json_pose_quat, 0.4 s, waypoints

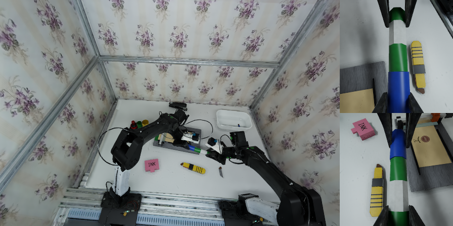R 242 -140 134, 23 71 -66, 95 -31 0, 24. L 278 -28 133, -20 -61 -77, -95 31 0, 26. Camera -127 58 889, 65 4 -76, 7 -100 1
{"right": {"position": [0.242, -0.140, 0.134], "rotation": [0.242, -0.737, -0.537, -0.332], "gripper": 0.024}, "left": {"position": [0.278, -0.028, 0.133], "rotation": [0.278, 0.552, -0.760, 0.200], "gripper": 0.026}}

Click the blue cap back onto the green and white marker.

{"right": {"gripper": 0.013}, "left": {"position": [0.279, -0.028, 0.134], "rotation": [0.277, 0.551, -0.761, 0.201], "gripper": 0.046}}
